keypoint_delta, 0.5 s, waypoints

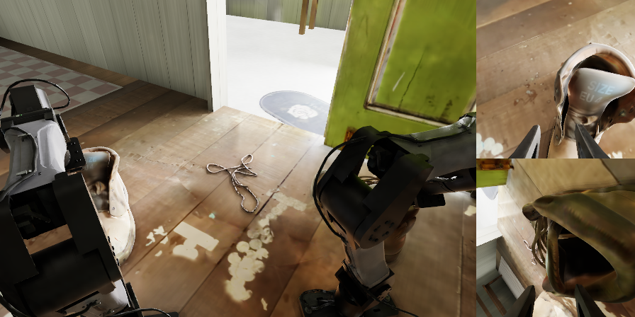R 344 435 465, -23 76 61, 9 64 -76, 42. L -405 413 507, -39 74 55, 84 4 54, 37. Camera 639, 0 61 79, 100 0 0

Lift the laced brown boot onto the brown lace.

R498522523510502499514497508 L480530529498499498505500504
